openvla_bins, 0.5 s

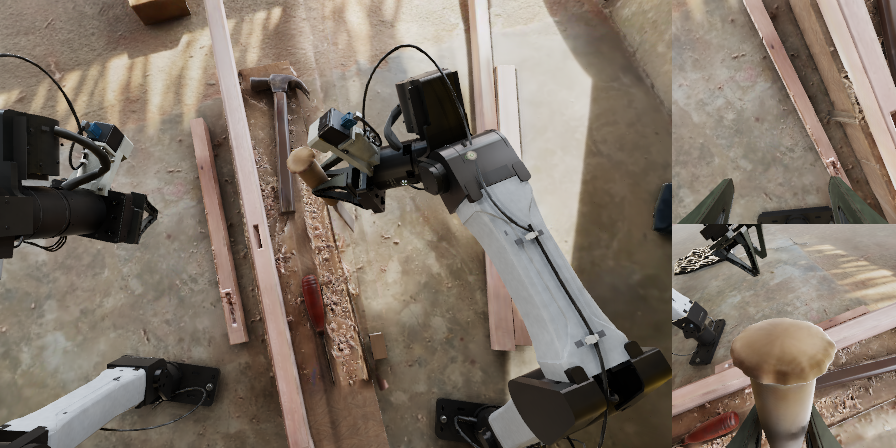R -21 -61 530, -88 13 46, 8 -90 42, 30. L -310 -21 547, 8 -5 100, 98 20 -7, 69. Camera 771, -1 -26 -96

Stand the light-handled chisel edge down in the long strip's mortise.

86 132 106 142 85 115 0 128 128 128 128 128 128 194
